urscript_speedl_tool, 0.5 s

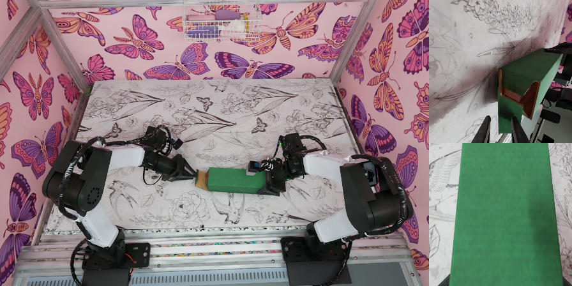R 156 847 383, -59 81 5, 7 -2 100, 67. L -80 827 402, 80 60 -5, 60 -80 -3, 22. Camera 877, 0 84 54, 100 0 0

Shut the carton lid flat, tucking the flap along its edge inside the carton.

speedl(in_tool([0.000, 0.000, 0.000, 0.00, 0.00, 0.00]), a=5) # right
rq_move(80) # right
speedl(in_tool([0.001, -0.001, -0.002, -0.01, -0.01, 0.02]), a=5) # left
rq_move(193) # left
